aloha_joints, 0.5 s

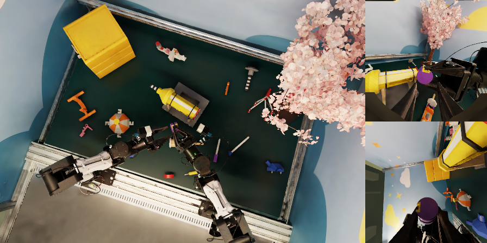R joints 43 82 27 54 -11 100, 283 -2 211, 60 80 0, -14 10 -98, 35. L joints -45 80 17 68 4 -16, 262 29 206, 66 -75 8, -74 -62 25, 41. Camera 173 -67 1404, 12 4 -99, 30 -95 0
[-0.779, 1.398, 0.305, 1.190, 0.072, -0.275, 0.46, 0.745, 1.428, 0.478, 0.944, -0.190, 1.737, 0.38]

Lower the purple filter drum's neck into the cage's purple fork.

[-0.779, 1.078, 0.442, 0.734, 0.065, -0.275, 0.45, 0.756, 1.394, 0.727, 0.507, -0.145, 1.490, 0.00]
